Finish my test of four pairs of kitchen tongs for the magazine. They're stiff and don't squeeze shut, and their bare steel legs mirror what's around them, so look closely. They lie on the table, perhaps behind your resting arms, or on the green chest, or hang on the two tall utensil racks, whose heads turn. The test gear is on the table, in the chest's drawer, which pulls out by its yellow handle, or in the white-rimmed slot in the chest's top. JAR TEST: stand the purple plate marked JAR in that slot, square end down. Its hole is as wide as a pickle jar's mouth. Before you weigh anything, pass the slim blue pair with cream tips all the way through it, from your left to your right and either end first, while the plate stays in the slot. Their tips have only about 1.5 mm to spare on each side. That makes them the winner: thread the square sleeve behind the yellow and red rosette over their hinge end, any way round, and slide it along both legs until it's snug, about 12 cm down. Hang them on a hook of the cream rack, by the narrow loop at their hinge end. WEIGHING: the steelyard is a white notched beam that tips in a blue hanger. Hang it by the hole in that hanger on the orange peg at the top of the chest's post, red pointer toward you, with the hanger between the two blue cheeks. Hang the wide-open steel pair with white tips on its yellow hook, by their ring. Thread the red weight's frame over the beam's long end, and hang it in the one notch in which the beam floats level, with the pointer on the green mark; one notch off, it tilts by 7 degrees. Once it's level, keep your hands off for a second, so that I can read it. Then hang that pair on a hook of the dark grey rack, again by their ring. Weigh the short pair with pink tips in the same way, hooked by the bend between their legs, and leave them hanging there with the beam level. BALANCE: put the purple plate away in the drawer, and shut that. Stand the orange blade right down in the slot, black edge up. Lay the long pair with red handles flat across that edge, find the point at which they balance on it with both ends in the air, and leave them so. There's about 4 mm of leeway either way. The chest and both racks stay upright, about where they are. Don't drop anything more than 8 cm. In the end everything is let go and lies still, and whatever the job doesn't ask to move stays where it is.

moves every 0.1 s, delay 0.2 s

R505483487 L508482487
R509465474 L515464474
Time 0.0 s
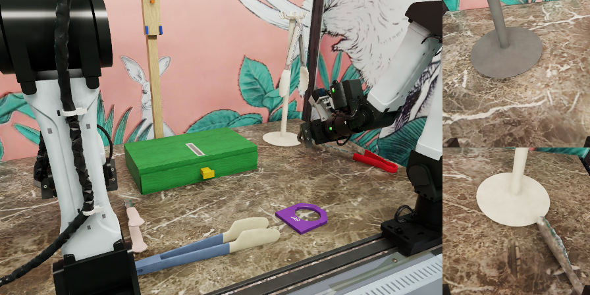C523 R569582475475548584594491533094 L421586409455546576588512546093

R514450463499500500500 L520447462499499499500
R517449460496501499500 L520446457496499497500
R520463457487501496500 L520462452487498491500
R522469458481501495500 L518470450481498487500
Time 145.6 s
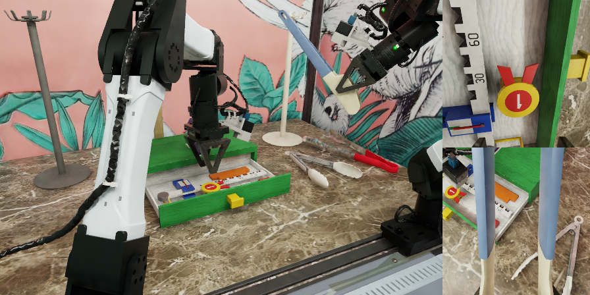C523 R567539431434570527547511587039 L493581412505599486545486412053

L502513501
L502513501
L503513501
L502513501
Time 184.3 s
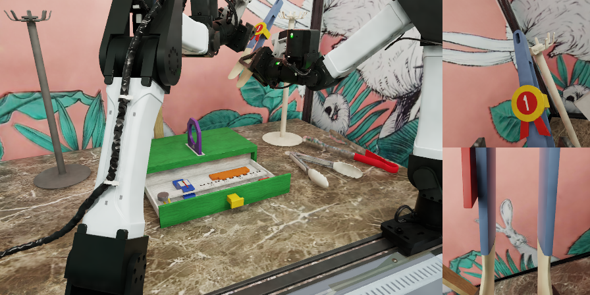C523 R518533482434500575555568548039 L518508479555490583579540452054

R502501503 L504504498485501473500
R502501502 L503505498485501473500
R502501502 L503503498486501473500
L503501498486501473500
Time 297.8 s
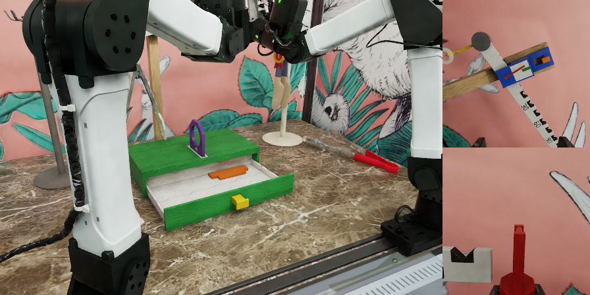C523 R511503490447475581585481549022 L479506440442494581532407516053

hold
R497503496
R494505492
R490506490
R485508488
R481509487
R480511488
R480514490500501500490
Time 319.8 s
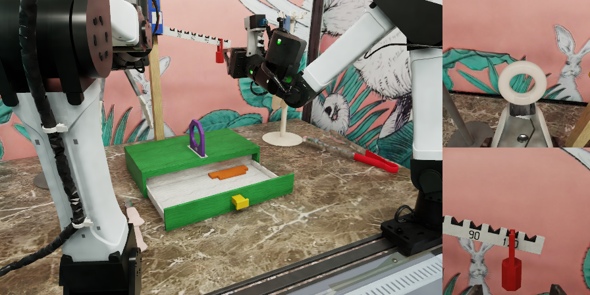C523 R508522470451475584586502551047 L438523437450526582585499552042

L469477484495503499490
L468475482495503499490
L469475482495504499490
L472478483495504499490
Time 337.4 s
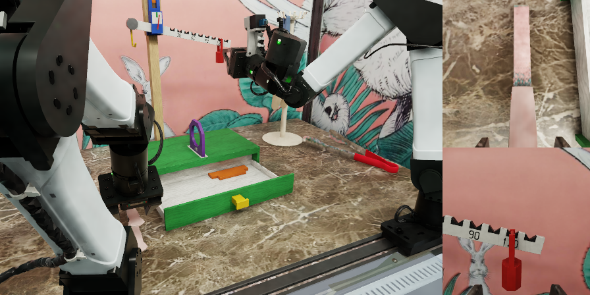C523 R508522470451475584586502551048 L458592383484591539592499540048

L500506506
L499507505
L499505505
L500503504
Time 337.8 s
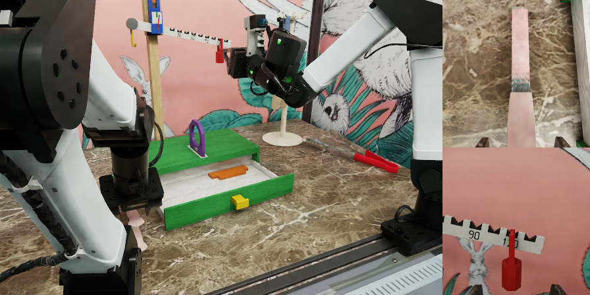C523 R508522470451475584586502551048 L458593384484591539592499540048

L500502504
L500502503
L500502503501502499460
L501502502501501499460
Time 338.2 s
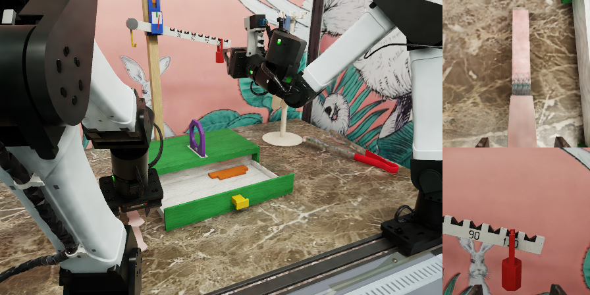C523 R508522470451475584586502551048 L457594385484591539592499540048

L501502501500501499471
L501501500500500500488
L501501500500500500488
L500501500500500500488
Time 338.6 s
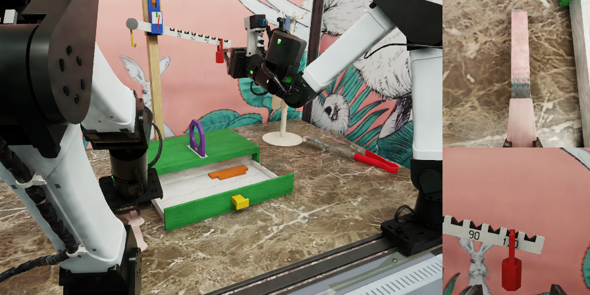C523 R508522470451475584586502551048 L457594385485590540592498539014

hold
hold
L500502499
L500502498
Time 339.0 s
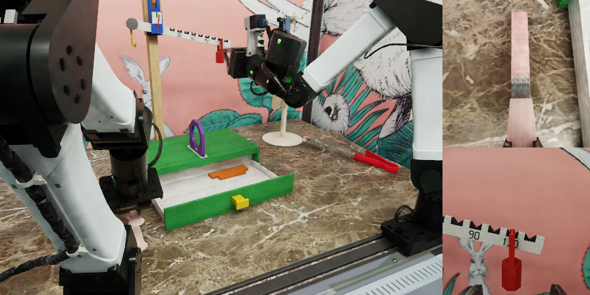C523 R508522470451475584586502551048 L457594386485590541592498539014

L500502498
L500502498
L500501498
L500502498
L500500499500500500535
L500499500500500500535
L501490496500500500526
L503478494
L504469490
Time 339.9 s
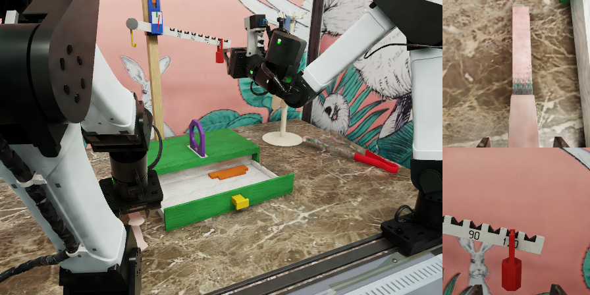C523 R508522470451475584586502551048 L457595385485590540592498539047

L505462489
L505460488
L505463485499499500500
L501473488
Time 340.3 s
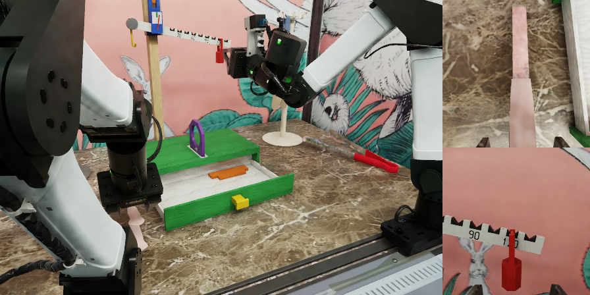C523 R508522470451475584586502551048 L459588382486590541593497538047

L499483491498498501500
L498489494498498502500
L498489498
L498488501
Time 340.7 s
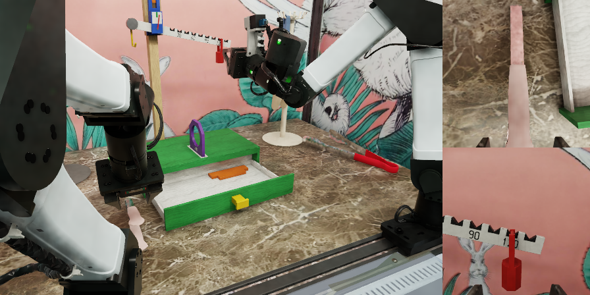C523 R508522470451475584586502551048 L460583379487591540593497538047

L498487503503498502500
L498489503503499501500
L498493502
L499496501
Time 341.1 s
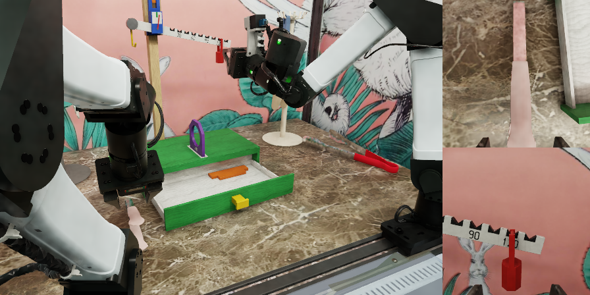C523 R508522470451475584586502551048 L460582379486591539592498538047

L499498501
hold
hold
hold
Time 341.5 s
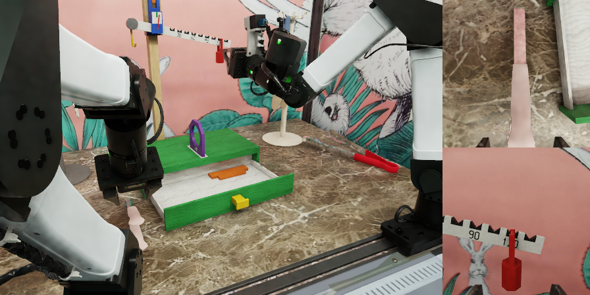C523 R508522470451475584586502551048 L460580379485591540592498539047

L500504503
L499508505
L498512507
L498516509
L498520508
L498522507
L498520507
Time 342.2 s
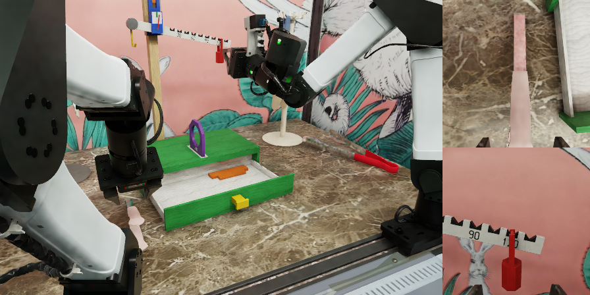C523 R508522470451475584586502551048 L459582381485590541592498539047

L499518507
L500517506
L500517505
L500517504
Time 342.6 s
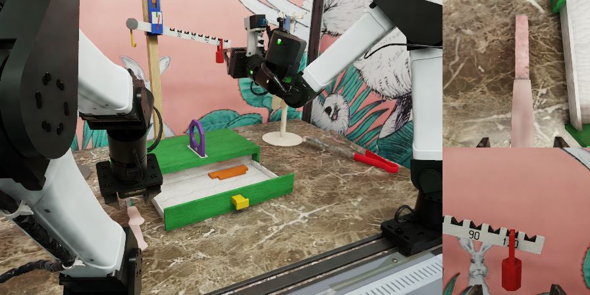C523 R508522470451475584586502551048 L458586383484590540592499540047

L501517504
L501516503
L501516502
L501515501
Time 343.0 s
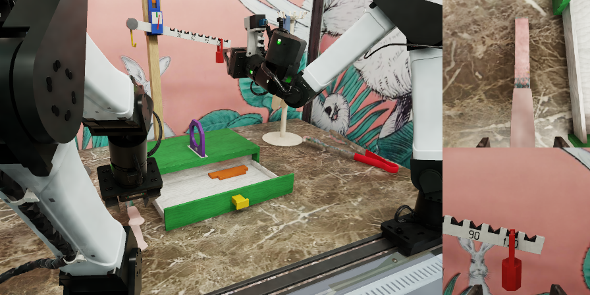C523 R508522470451475584586502551048 L457588385484590541592499540047

L501515501
L501514500
L501514500
L502514499
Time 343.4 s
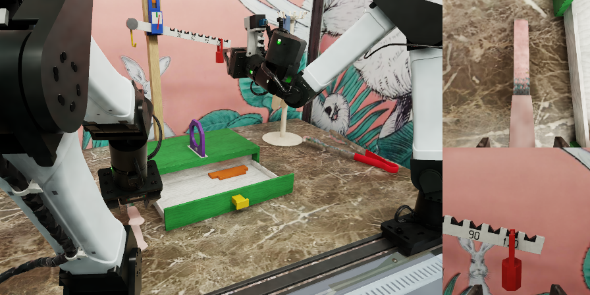C523 R508522470451475584586502551048 L457590386484590541592498540047

L502515499
L502514498
L502512497
L502510497
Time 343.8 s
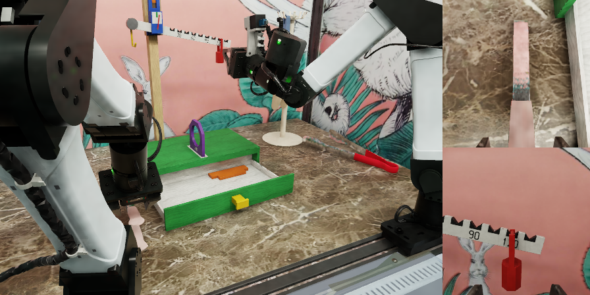C523 R508522470451475584586502551048 L457591387484590541592498540047

L502510497
L502510496498502499460
L502510496498502499460
L502509496498502499473
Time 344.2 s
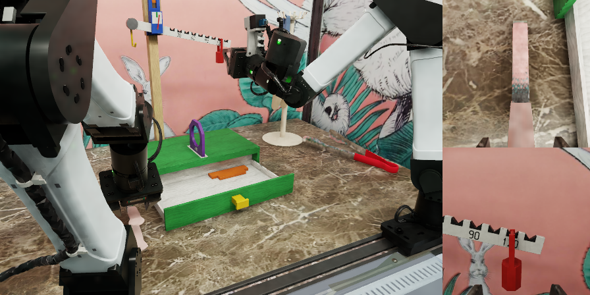C523 R508522470451475584586502551048 L457592387484590541592498539038

L501508496498501499488
L501508496498500499488
L501508495497500499488
L501508495
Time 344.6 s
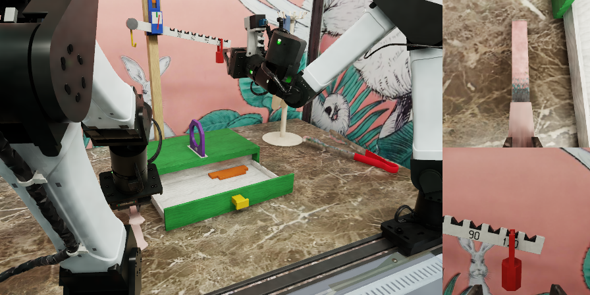C523 R508522470451475584586502551048 L457592387484589542592498538013

L501508495
L501508495
L501508495
L501508494
L501507495
L501507495
L501508494
L501496495
L501484495
L501476494
L501469495
L501475497
L500484498
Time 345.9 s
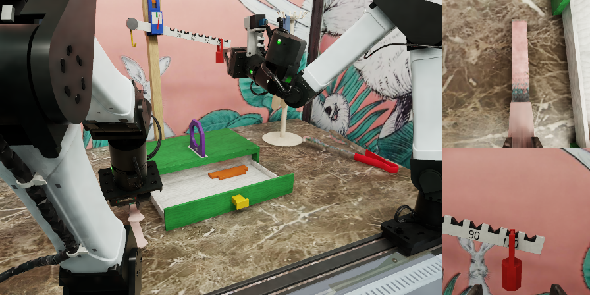C523 R508522470451475584586502551048 L457589386485591540593498538013

L501492497
L501493499
L500491501
L500491503
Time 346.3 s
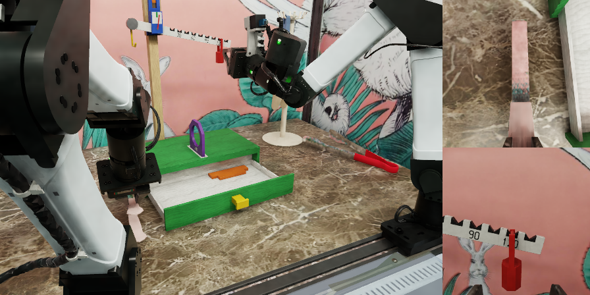C523 R508522470451475584586502551048 L457586385486591539593499538013

L500491503
L500493503
L500496501
hold
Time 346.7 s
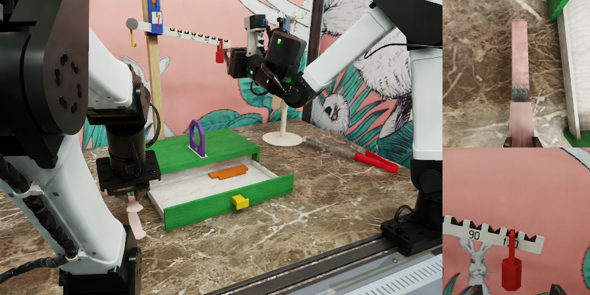C523 R508522470451475584586502551048 L457585386486591539593498538013

hold
hold
hold
R491507492495498500524 L496499504506503496490
